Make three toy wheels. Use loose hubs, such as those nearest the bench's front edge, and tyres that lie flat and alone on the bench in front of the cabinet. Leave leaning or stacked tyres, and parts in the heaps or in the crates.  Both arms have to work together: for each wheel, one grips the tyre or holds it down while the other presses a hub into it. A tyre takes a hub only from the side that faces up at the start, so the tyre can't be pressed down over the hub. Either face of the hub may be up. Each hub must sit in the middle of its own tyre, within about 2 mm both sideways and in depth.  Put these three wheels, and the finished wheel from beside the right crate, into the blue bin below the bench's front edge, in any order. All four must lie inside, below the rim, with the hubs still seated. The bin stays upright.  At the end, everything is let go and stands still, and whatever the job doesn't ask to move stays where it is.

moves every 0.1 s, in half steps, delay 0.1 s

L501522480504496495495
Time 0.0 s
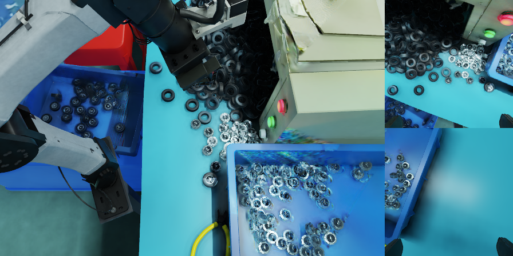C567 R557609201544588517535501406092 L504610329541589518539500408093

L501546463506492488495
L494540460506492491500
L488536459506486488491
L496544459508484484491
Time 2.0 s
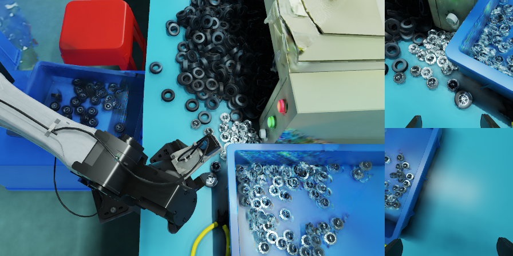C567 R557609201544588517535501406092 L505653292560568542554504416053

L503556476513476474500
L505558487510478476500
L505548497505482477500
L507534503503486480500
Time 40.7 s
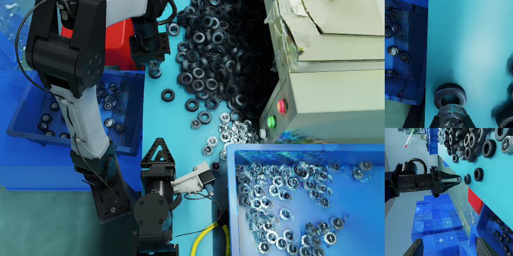C567 R482653304497520598501598480053 L472677372501600501599499513022

L498518494494500502490
L498518494494500502490
L499516496494500502490
L499512496
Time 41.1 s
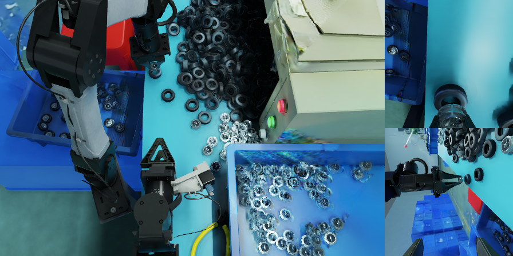C567 R482653304497520598501598480053 L472678372500600499599500513022

L500506500
L500500500
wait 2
L500500500
L500504500
L500506500
L500508500
L500508500
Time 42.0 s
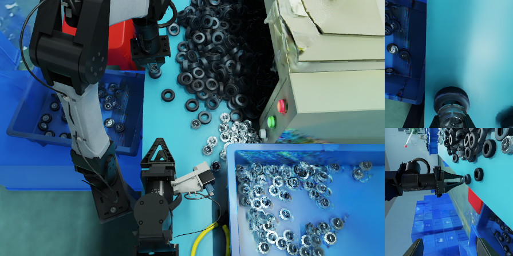C567 R482653304497520598501598480053 L472679372500600498599500513022

L499510498
L499512498
L499512496
L499512496
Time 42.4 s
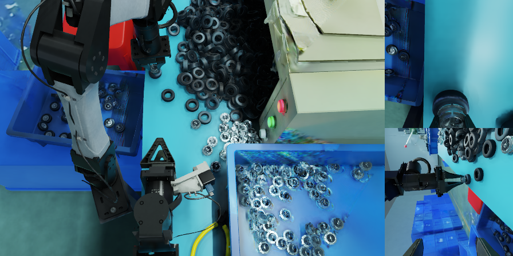C567 R482653304497520598501598480053 L473680372500600499599500513022

L497510492
L497510490
L498506494
L498506494
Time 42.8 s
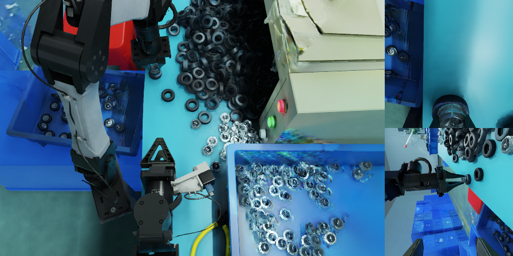C567 R482653304497520598501598480053 L472681372500600499599500513022

L498504494
L498504494
L498504494
L499504496
L499504496
L500496497
L500490500
L503482505
L503472508
L502460506
L506446515508500497490
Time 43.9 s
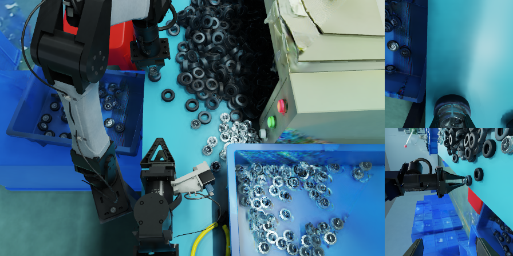C567 R482653304497520598501598480053 L471680368498600493599503513022

L510448525511500495490
L512452531515500494490
L511456534515500494490
L510456532515500494490
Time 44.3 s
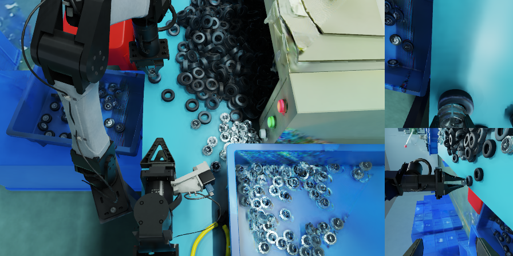C567 R482653304497520598501598480053 L471679368498600492599504513022

L510456532515500494490
L512458531515500494490
L510464525514500495490
L506476515509500496490
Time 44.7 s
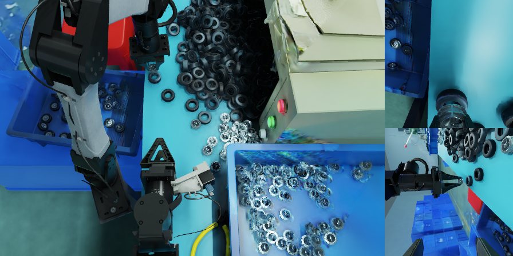C567 R482653304497520598501598480053 L472675371500600497599501513022

L502490506
hold
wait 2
L500490490
L499480478
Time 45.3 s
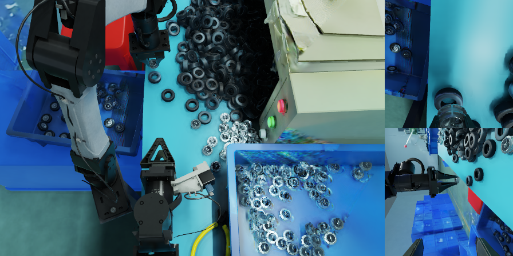C567 R482653304497520598501598480053 L472674372500600499599500513022

L498488477
L498506477
L498526472494500502490
L495534469492500503490
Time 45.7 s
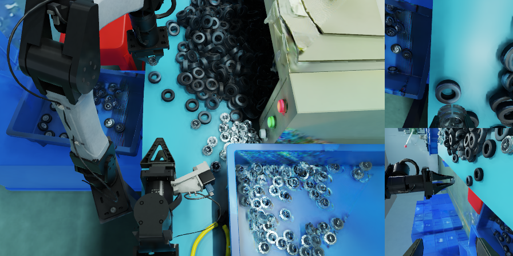C567 R482653304497520598501598480053 L472671370501600501599499513022

L497532475494500502490
L497526478494500502490
L496520481494500502490
L497518482
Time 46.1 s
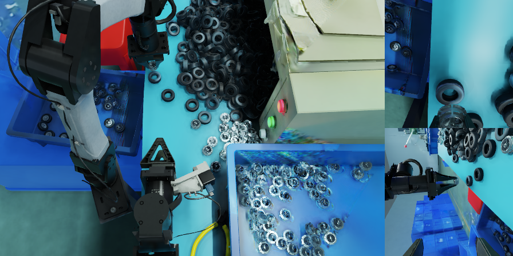C567 R482653304497520598501598480053 L472673369500600500599500513022

L497518482
L497516482
L497516482
L498512487
L500508493
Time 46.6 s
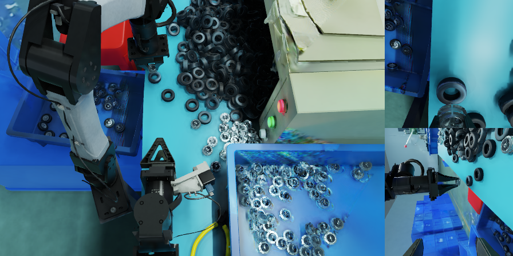C567 R482653304497520598501598480053 L472674367500600498599500513022

L500504497
hold
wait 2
L500508500
L501514502
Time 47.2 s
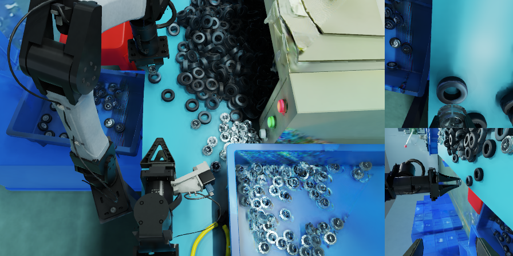C567 R482653304497520598501598480053 L472675367500600499599500513022

L500518500
L500522500
L502524499
L500526497
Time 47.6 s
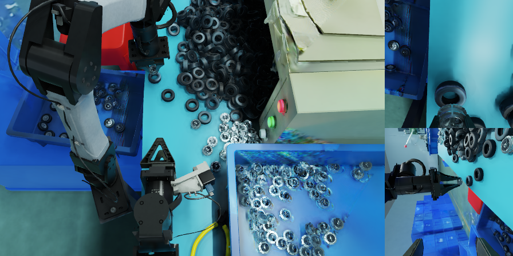C567 R482653304497520598501598480053 L472676368501600500599499513022

L499526496494500502490
L498524494492500503490
L498520494494500502490
L498518494494500502490
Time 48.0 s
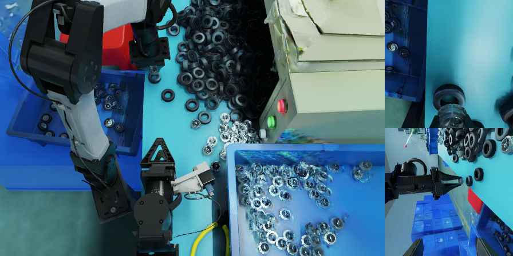C567 R482653304497520598501598480053 L473677368501600501599499513022

L498518494494500502490
L498516497494500502490
L498514497
L499508498
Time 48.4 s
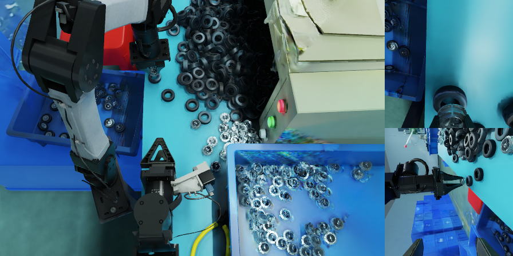C567 R482653304497520598501598480053 L472679368500600498599500513022

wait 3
L498502501
L497502500498500501490
L497504500
L499504498
L499504498
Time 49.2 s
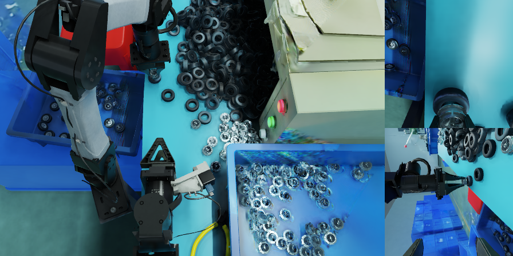C567 R482653304497520598501598480053 L472680367499600497599501513022

L499504498498500501490
L499504498
hold
hold
hold
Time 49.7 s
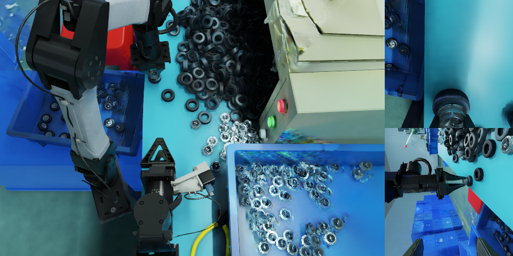C567 R482653304497520598501598480053 L472680367499600496599501513022

hold
L499500498
L497502500498500501490
L496504498
L497506500
L497506500
L498506497497500502490
L496504498
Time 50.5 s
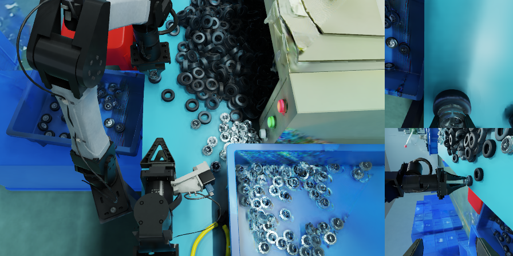C567 R482653304497520598501598480053 L472681367499600496599501513022

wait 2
L501498504
L500498503
L500498503
L500498503
L500498503
L500498503
L500498503
L500498503
L500498503
L500498503
L500498503
hold
L501498504
L501498504
hold
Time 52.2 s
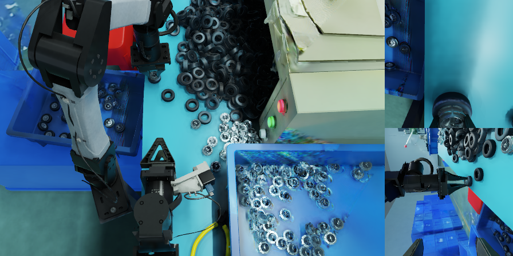C567 R482653304497520598501598480053 L472681367499600495599502513022

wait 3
L499502498
L499504498
L499504498
L499504498
L498504497
L499504496
L499504496498500501539
L498504494498500501539
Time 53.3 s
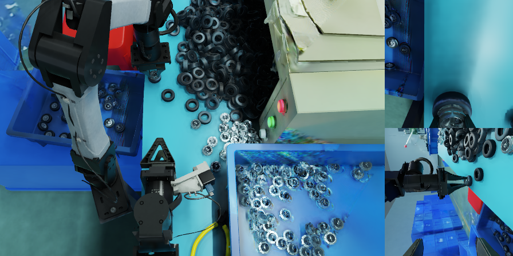C567 R482653304497520598501598480053 L472681367498600495599502513038

L499502496498500501522
L499502496
L499502496
hold
L499508498502500499500
L499514498
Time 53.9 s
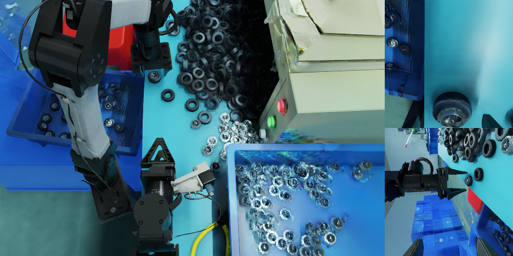C567 R482653304497520598501598480053 L472682367498600495599502513060

L499514496
L499514496503500498500
L500518497
L499512496503500498500
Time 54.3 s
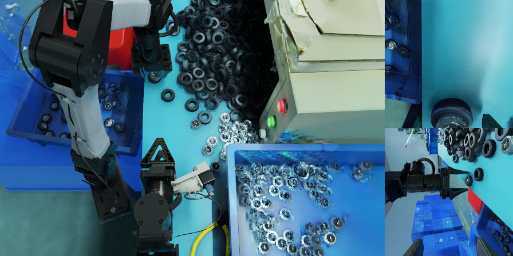C567 R482653304497520598501598480053 L472684367499600497599501513060

L500506497
L499502496
hold
hold
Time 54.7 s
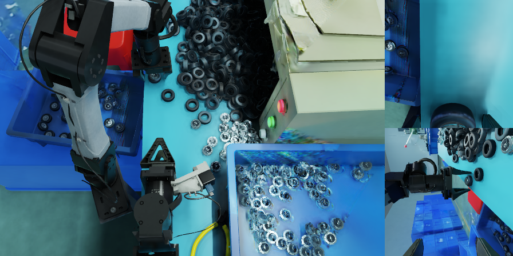C567 R482653304497520598501598480053 L472685367499600498599501513060

hold
hold
hold
hold
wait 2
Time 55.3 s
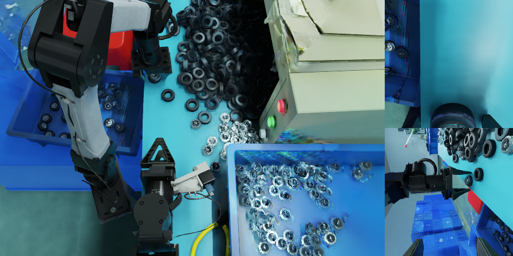C567 R482653304497520598501598480053 L472685367500600498599501513060

L500496500
L501494502
L501494502
L502494503
L502494503502500499468
L502494503502500499468
L502494503502500499484
L501494504502500499491
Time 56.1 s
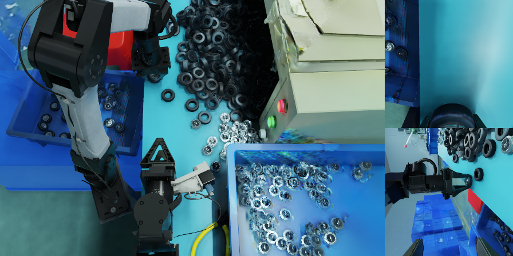C567 R482653304497520598501598480053 L472685367500600498599500513038

L501494504502500499491
L502494503502500499491
R499504516503500500500 L504474502
R498506531506500501500 L504454502
R498510553508500501500 L510434500
R498506567513500501500 L518422502509502496490
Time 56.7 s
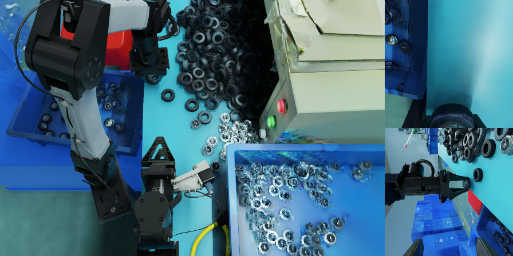C567 R482655308497519598501598481053 L471681364499600495599502513038

R498506573516500501500 L527420486509506496490
R496508571514500502500 L534426476508508497490
R498506553510500500500 L529446482508508497490
R499502547510500500500 L528458485508506497490
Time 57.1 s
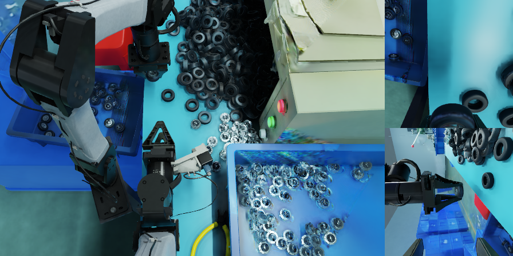C567 R481658318497512599501599488053 L474669358499600497600501508038

R500498544510500500500 L525464480505504497490
R498502543510500500500 L525466477503504498490
R498502538508500501500 L522470482
R498500528506500501500 L517480490
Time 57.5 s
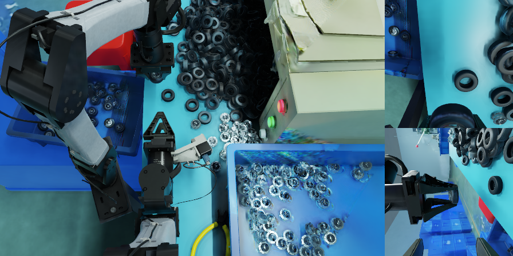C567 R481659325497508600501600492053 L477664354499600497600501505038

R500498524506500501500 L515482494503502498490
R501496522507500500500 L515484494
R499498523507500500500 L514484492
R499500523 L514484492
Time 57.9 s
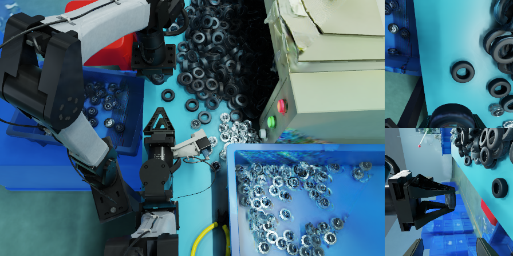C567 R481659327497506600500600494053 L478662352500600498600500504038

R499500523 L514484492502502499490
R501498522506500501500 L514486492
R501500519 L514486495
R499500513 L513488501
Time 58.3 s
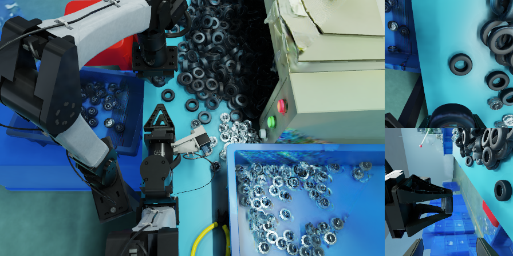C567 R481660330497505600500600495053 L479661349499600497600501502038

R500496510 L511490505
R500496510 L509494506
R501494509 L510494507
R500496507 L507494507
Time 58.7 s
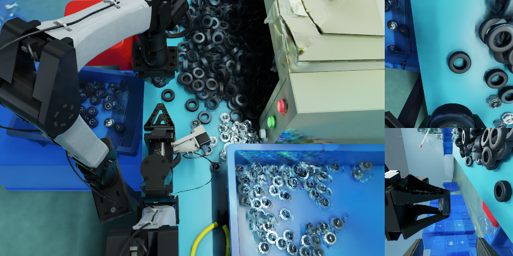C567 R481660330497504600500600496053 L479660349499600498600501503038

R499498506 L506494505
L503498505
hold
hold
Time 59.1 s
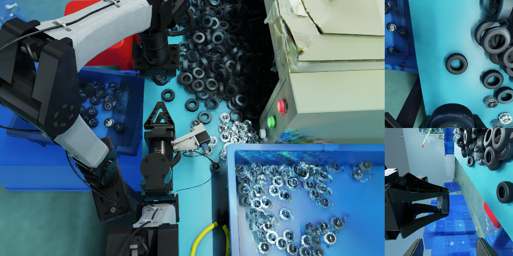C567 R481659331497503600500600497053 L480659350500600499600500503038

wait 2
R498498526
R498496553
R497496568
R495500562
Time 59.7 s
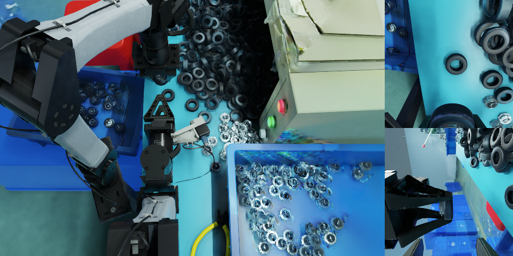C567 R480658338497502600500600498053 L480659350500600499600500503038

R495502552
R498504538
R499504530
R500506527
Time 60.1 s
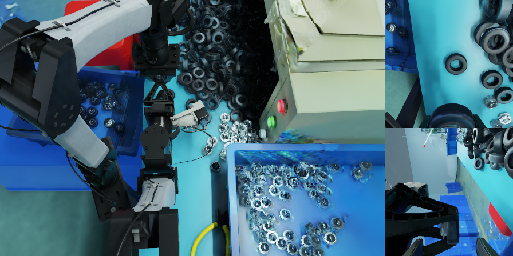C567 R480657346497502600500600498053 L480659350500600499600500503038

R497506524
R499508520
R500508517
R500508517
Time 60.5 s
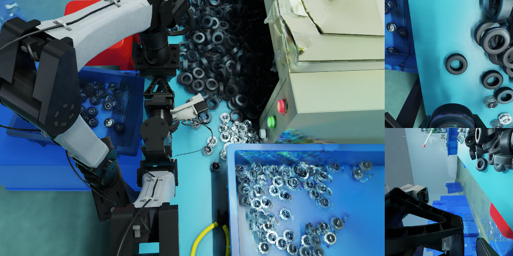C567 R480657350497502600500600498053 L480660350500600499600500503038

R498508518
R499508516
R499510508
R500510503
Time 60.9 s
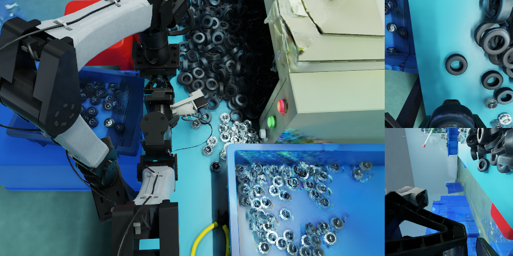C567 R480657352497501600500600499053 L480659350500600499600500503038

R500510503496500498460
R500510503496500498460
R500516500494500499469
R500498500500500500486 L499502496
